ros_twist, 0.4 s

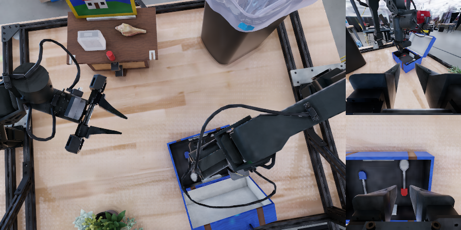R -116 -136 83, -1 1 -100, 14 -99 -1, 22. L -33 110 183, -43 -86 -29, -89 45 -2, 33. Camera -121 -3 697, 17 -3 -98, -15 -99 0

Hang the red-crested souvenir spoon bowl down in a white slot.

right_twist: {linear: {x: 0.000, y: 0.000, z: -0.040}, angular: {x: 0.00, y: 0.00, z: 0.01}}
right_gripper: {position: 0.021}
left_twist: {linear: {x: 0.000, y: 0.000, z: 0.000}, angular: {x: 0.01, y: 0.00, z: 0.02}}
left_gripper: {position: 0.033}
